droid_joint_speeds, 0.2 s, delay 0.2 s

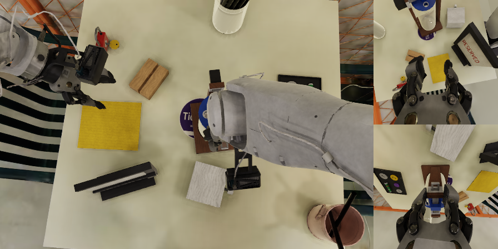R joints 47 -88 -62 -104 -96 -25 -28, 364 -98 158, -1 0 -100, -18 98 0, 39. L joints -37 -67 81 -78 37 -41 52, 438 180 216, -12 -68 -72, -98 19 -1, 47. Camera 215 -20 915, 23 2 -97, 7 -100 0

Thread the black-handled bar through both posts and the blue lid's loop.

[-0.13, 0.03, 0.18, 0.10, 0.74, -0.44, 0.47, 1.00, -0.01, 0.00, 0.00, -0.01, 0.00, 0.00, 0.00, 0.61]
